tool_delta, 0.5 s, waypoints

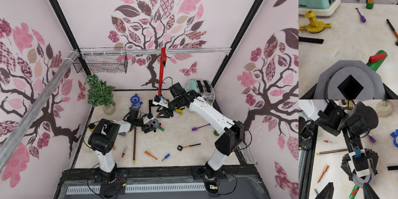R 52 632 418, -73 68 -4, 8 15 99, 42. L 21 812 445, 88 44 17, 18 2 -98, 78. Camera 894, -1 76 65, 100 1 0

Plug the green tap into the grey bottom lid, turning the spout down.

R498501502500499500501 L479526531485507505459
